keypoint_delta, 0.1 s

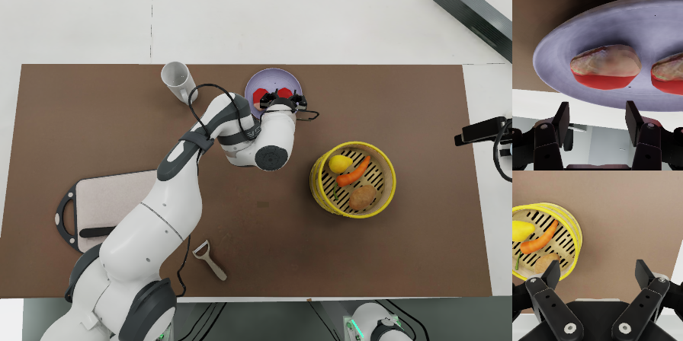R 450 439 113, 1 100 -1, 100 -1 2, 88. L 98 691 339, 19 63 75, -98 13 14, 56. Camera 746, 0 99 12, 100 0 0

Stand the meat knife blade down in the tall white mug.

L450477452473513480465512509
